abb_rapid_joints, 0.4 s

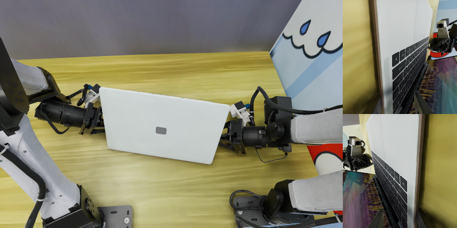R joints -7 91 18 -6 -62 16, 202 -105 26, 21 87 -45, -16 -42 -89, 39. L joints 21 124 63 -71 52 49, 253 186 26, -10 -88 -47, -5 -46 88, 39. Camera 7 48 590, 44 -6 -90, -7 -100 3
T_ROB_R: MoveAbsJ [-7.3,90.9,18.2,-6.1,-62.1,16.5], vmax, fine, tool0;
T_ROB_R: g_MoveTo 39.1;
T_ROB_L: MoveAbsJ [21.2,124.1,63.2,-71.0,52.1,48.7], vmax, fine, tool0;
T_ROB_L: g_MoveTo 39.1;

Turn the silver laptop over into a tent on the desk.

T_ROB_R: MoveAbsJ [-6.1,88.2,17.8,0.6,-68.3,33.3], vmax, fine, tool0;
T_ROB_R: g_MoveTo 39.8;
T_ROB_L: MoveAbsJ [20.3,120.2,59.7,-72.0,59.4,38.2], vmax, fine, tool0;
T_ROB_L: g_MoveTo 40.0;
